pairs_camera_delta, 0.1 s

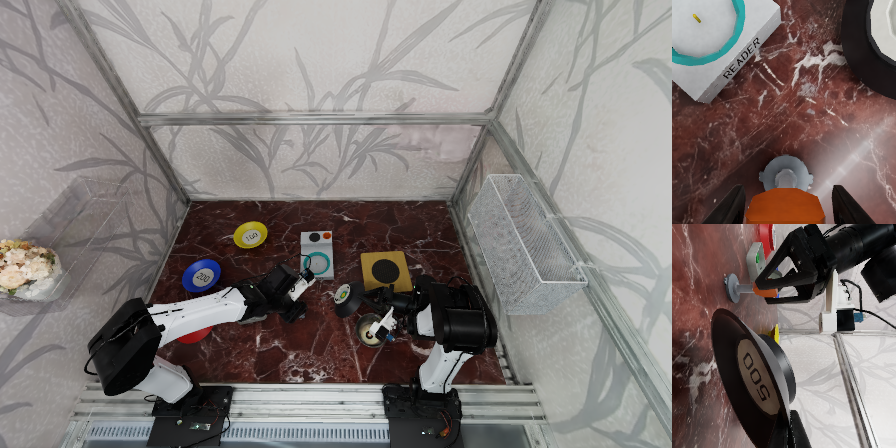R 79 215 855, -96 -15 22, -7 -66 -75, 3. L -119 246 882, 34 30 89, 70 55 -45, 56. Camera 905, -1 -63 -78

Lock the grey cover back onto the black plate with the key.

R: position x=+0 y=+0 z=+0 rotation rx=+0.1 ry=+0.0 rz=+0.0 grip=-3 | L: position x=-4 y=+5 z=+3 rotation rx=-0.5 ry=-0.5 rz=+0.4 grip=-42
